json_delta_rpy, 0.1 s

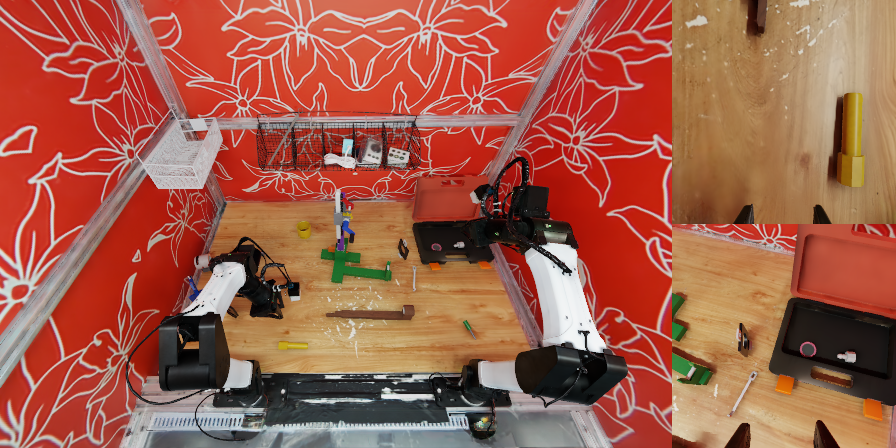R 350 -310 290, 67 21 -72, 29 -96 -1, 35. L 198 239 89, -9 -42 -90, -99 -3 12, 34. Camera -138 59 881, 65 1 -76, 0 -100 -1

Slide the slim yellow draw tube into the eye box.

{"left": {"position": {"x": -5.3, "y": 3.0, "z": -1.6}, "rotation": {"roll": -0.5, "pitch": 0.7, "yaw": -0.3}, "grip": 0.36}}
